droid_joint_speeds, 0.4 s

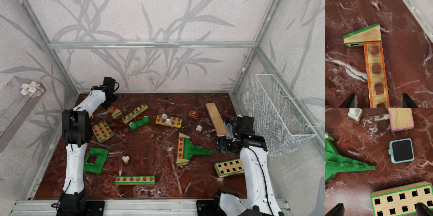R joints -14 59 52 -59 -5 -12, 230 -347 171, 42 -1 -91, -1 -100 1, 82. L joints -7 139 122 -47 -21 -58, 574 292 84, 45 30 -84, 78 -60 20, 52. Camera -130 -57 876, 64 0 -77, 0 -100 -1

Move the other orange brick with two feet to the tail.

[0.00, 0.00, 0.00, 0.00, 0.00, 0.00, 0.12, 0.04, 0.08, -0.10, 0.21, 0.03, 0.01, 0.46]
